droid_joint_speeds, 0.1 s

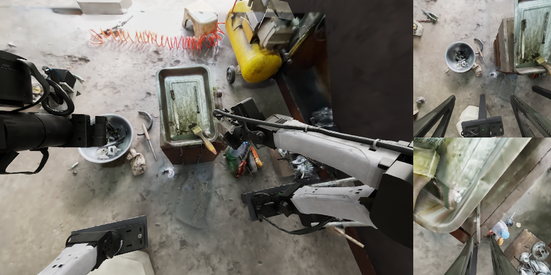R joints 24 89 43 -24 -3 -12, 282 -156 28, 30 19 -93, 60 -80 2, 26. L joints -8 75 78 -69 1 2, 288 247 229, 40 -7 -91, -18 -98 0, 91. Camera 98 27 598, 32 -16 -94, -19 -98 10

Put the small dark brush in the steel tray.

[-0.01, 0.04, 0.01, -0.01, -0.03, 0.00, 0.71, 0.00, 0.00, 0.00, 0.00, 0.00, 0.00, 0.00]
